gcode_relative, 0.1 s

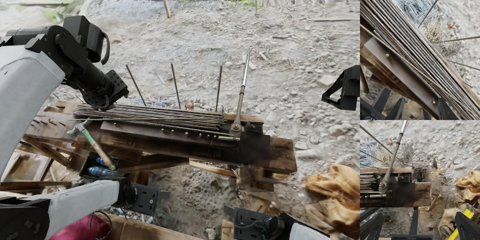R 274 -271 302, 44 1 -90, 1 -100 -1, 95. L 268 284 196, 24 11 -96, 76 -64 11, 45. Camera 54 2 563, 42 18 -89, 20 -97 -10

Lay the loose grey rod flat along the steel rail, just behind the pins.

T2 G91 G1 X-0.5 Y-0.2 Z-9.7 A-1.1 B0.9 C4.0 S35.3
